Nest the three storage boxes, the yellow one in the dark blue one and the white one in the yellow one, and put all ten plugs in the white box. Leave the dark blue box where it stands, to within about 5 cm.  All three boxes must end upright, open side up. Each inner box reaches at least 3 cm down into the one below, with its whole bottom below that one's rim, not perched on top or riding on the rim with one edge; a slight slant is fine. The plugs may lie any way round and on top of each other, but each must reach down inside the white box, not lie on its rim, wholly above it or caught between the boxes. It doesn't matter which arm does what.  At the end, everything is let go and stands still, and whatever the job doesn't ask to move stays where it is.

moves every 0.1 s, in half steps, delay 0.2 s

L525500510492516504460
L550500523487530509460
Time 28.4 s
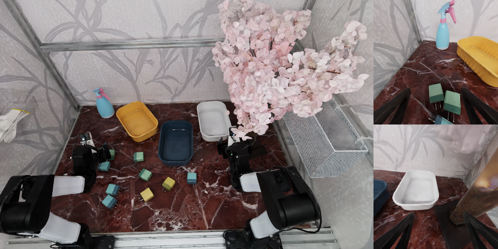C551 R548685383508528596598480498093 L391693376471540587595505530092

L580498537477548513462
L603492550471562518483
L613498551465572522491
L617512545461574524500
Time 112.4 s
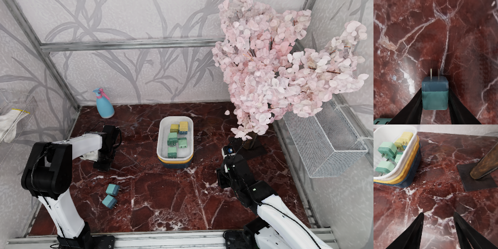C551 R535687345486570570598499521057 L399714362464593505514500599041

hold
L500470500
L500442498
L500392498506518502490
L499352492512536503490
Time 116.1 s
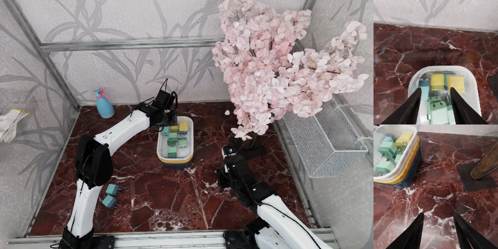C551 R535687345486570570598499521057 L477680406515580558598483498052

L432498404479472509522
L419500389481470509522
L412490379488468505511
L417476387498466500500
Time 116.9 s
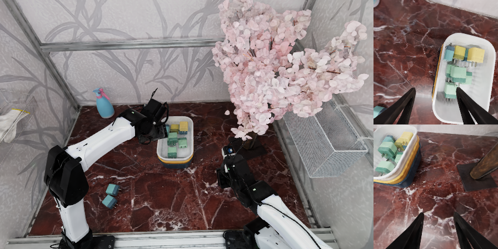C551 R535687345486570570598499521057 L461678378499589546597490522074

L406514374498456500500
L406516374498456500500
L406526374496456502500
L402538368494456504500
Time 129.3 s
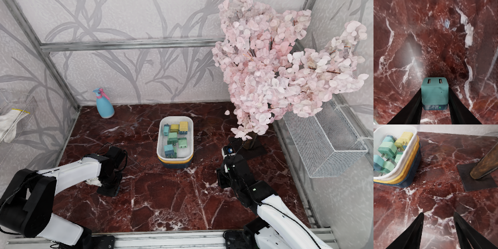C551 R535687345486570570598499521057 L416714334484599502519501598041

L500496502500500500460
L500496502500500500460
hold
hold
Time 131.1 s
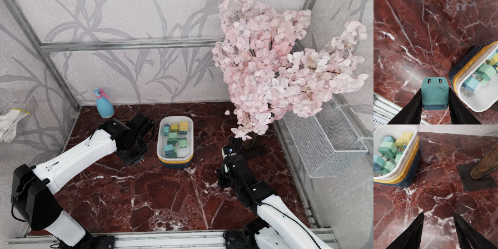C551 R535687345486570570598499521057 L449675356490595530572486568041

L623490580508570526490
L617514577507568524490
L611530573507566524490
L602540564507562522490
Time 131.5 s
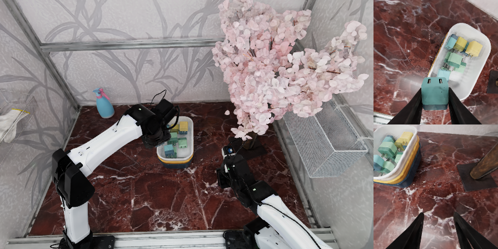C551 R535687345486570570598499521057 L470670370494593537591490539041

L600542562509560519490
L581544545509550515490
L564546532509542513490
L539544518507528510490
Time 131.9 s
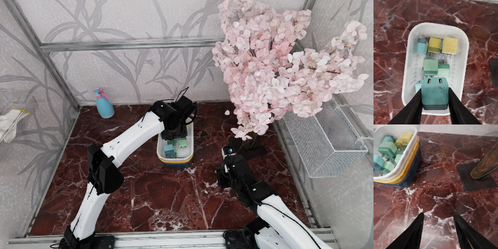C551 R535687345486570570598499521057 L486677381498591540599498510041

L533538520508518503490
L527534518508510498490
L523538515508506498490
L521530511506502498490
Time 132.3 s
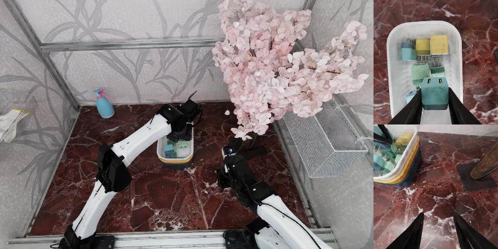C551 R535687345486570570598499521057 L490683383499591540600503496041

L521512511508502496490
L521498513510502493490
L521500511510502493490
L519500509508502496514
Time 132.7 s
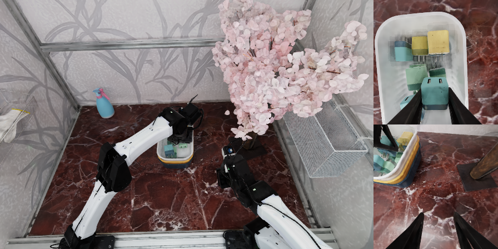C551 R535687345486570570598499521057 L490688383498592540600504495041

L516498507506500496510
L514470503506500496510
L510448497506500498500
L493434484506502498500
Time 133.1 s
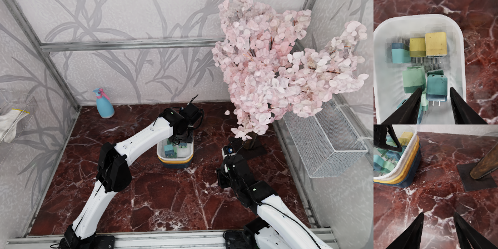C551 R535687345486570570598499521057 L492688384499591541600503495051

L472442468502504502500
L444462445498504506500
L434452438502506502500
L426442431508508496540
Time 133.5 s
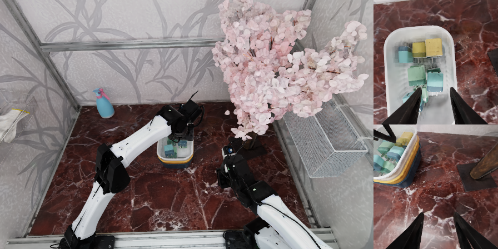C551 R535687345486570570598499521057 L491682382501590543600502493051

L424442431513508489540
L415450425515510489523
L413456419513512487500
L417460421513512489500
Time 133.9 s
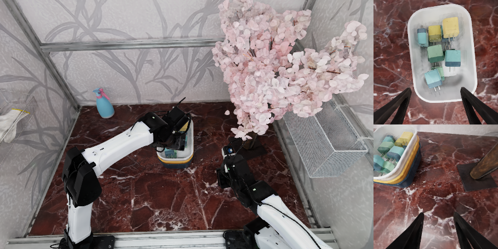C551 R535687345486570570598499521057 L477677368500591542599505489091

L419464423511512489500
L434472440509510489500
L447480451505508492500
L474490474502506494500
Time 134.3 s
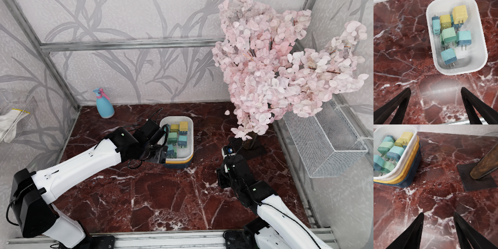C551 R535687345486570570598499521057 L461671353505588547599503484092

L491496489500504494500
hold
L500504498
hold
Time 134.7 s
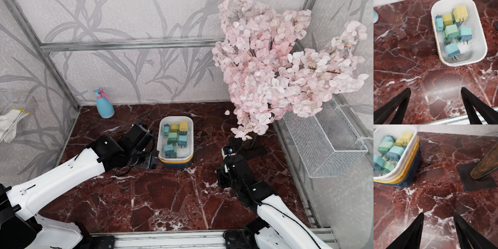C551 R535687345486570570598499521057 L456669349508587549598502481092

hold
hold
hold
L500496498
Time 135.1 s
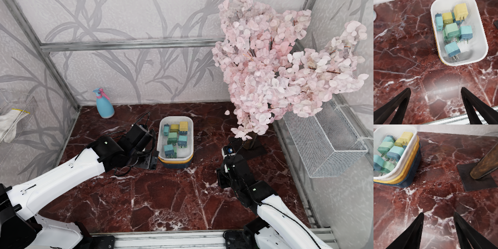C551 R535687345486570570598499521057 L456670349509587548598501481092

hold
hold
hold
hold
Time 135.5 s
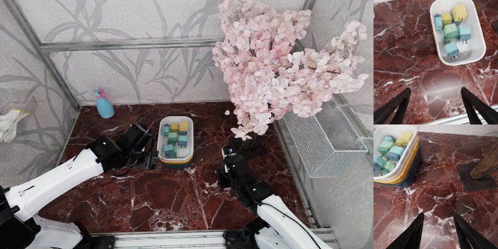C551 R535687345486570570598499521057 L456669348510587548598499481092

hold
hold
hold
hold
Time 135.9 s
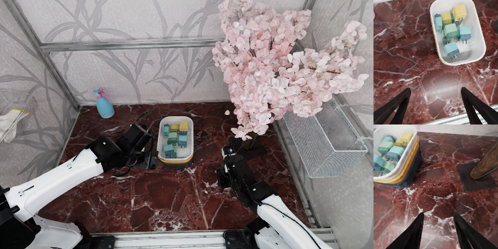C551 R535687345486570570598499521057 L456669348510587548598499481092

hold
hold
hold
hold
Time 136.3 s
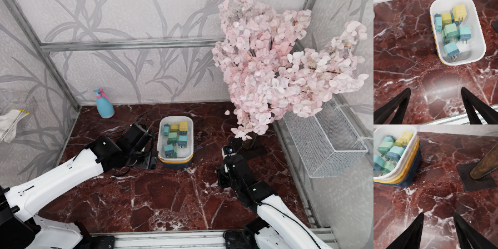C551 R535687345486570570598499521057 L456669348510587548598499481092

hold
hold
hold
hold
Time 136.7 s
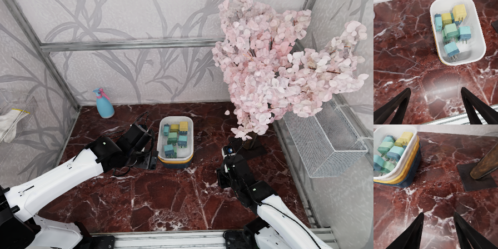C551 R535687345486570570598499521057 L456669348510587548598499481092

done
